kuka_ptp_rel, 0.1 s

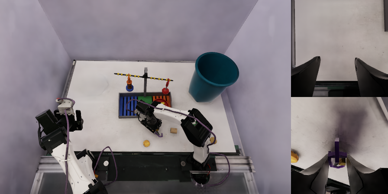R joints 50 112 75 -54 -1 0, 196 -63 19, -2 0 -100, 76 -65 -2, 29. L joints 36 41 51 -57 28 26, 186 365 202, 76 -1 -65, 0 -100 1, 63. Camera -116 20 987, 49 -2 -87, 0 -100 2

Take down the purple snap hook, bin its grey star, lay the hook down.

R: PTP_REL {A1 0.05, A2 0.08, A3 0.12, A4 -0.03, A5 -0.03, A6 0.12}
R: GRIP(0.0)
L: GRIP(64.0)
